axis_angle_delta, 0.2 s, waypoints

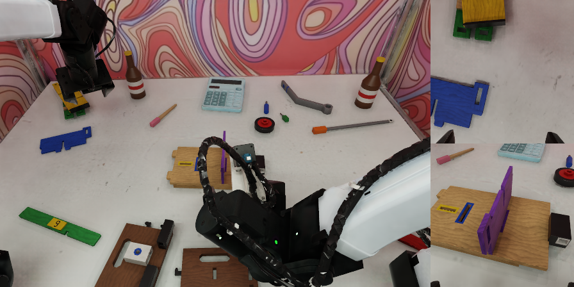R 202 -63 77, 91 16 -38, 18 -98 1, 87. L 467 290 115, 39 28 -88, 52 -85 -4, 66. Camera -127 -34 495, 74 2 -68, 0 -100 -3

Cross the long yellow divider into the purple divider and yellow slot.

right position: 0.0 0.0 0.0; gripper: 8.8
left position: 2.6 2.4 0.3; rotation: 0.27 -0.84 0.48 5.2; gripper: 6.7
